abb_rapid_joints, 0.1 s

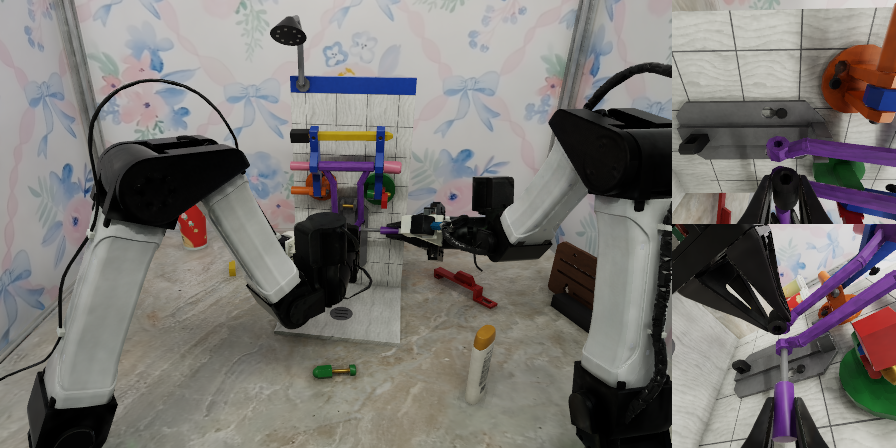R joints 6 103 45 43 -59 -74, 396 -110 159, 39 91 -14, 49 -8 87, 14. L joints -53 116 50 67 -43 -88, 384 -18 161, 98 -18 1, -1 -1 100, 18. Camera -317 18 484, 92 -2 -40, -2 -100 1
T_ROB_R: MoveAbsJ [6.4,102.7,45.3,42.8,-58.9,-73.7], vmax, fine, tool0;
T_ROB_R: g_MoveTo 14.3;
T_ROB_L: MoveAbsJ [-53.3,115.7,50.2,67.3,-42.7,-87.8], vmax, fine, tool0;
T_ROB_L: g_MoveTo 18.0;

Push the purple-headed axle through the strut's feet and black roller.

T_ROB_R: MoveAbsJ [6.4,102.7,45.3,42.9,-58.9,-73.7], vmax, fine, tool0;
T_ROB_R: g_MoveTo 0.0;
T_ROB_L: MoveAbsJ [-53.3,115.8,50.4,67.0,-42.8,-87.9], vmax, fine, tool0;
T_ROB_L: g_MoveTo 3.3;
